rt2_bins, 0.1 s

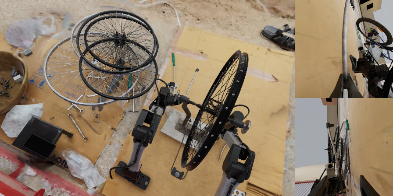R 596 -17 80, 50 86 -11, -4 -10 -99, 51. L 541 133 89, 67 -68 -28, -6 -43 90, 9. Camera 52 143 1040, 36 19 -91, 47 -88 0

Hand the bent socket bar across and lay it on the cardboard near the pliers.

0 128 130 129 130 129 128 116 129 119 128 117 132 126 255
